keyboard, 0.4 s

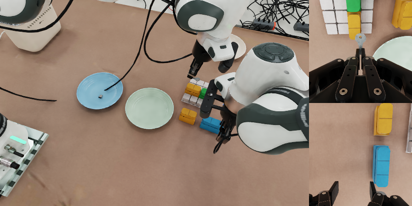R 229 612 285, 0 100 -1, 40 0 92, 58. L 142 580 509, -17 98 5, -42 -2 -91, 5. Camera 719, 0 84 55, 100 0 0

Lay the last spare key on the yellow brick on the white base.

L> d1 f13 x5
